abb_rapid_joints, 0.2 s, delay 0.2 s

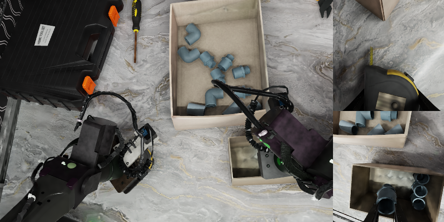R joints 51 74 49 -42 6 39, 197 -90 114, 33 24 -91, 21 -96 -18, 22. L joints -18 61 21 -26 12 30, 194 204 32, 32 -31 -89, -76 -65 -4, 67. Camera -1 -5 868, 35 16 -92, 6 -99 -15
T_ROB_R: MoveAbsJ [50.9,73.7,49.5,-42.0,6.0,39.3], vmax, fine, tool0;
T_ROB_R: g_MoveTo 22.3;
T_ROB_L: MoveAbsJ [-18.2,60.9,20.8,-25.7,11.9,29.6], vmax, fine, tool0;
T_ROB_L: g_MoveTo 67.4;

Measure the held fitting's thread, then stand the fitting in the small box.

T_ROB_R: MoveAbsJ [50.9,72.9,49.3,-40.6,7.6,40.7], vmax, fine, tool0;
T_ROB_R: g_MoveTo 11.5;
T_ROB_L: MoveAbsJ [-18.7,62.3,19.8,-24.3,14.2,28.6], vmax, fine, tool0;
T_ROB_L: g_MoveTo 52.2;
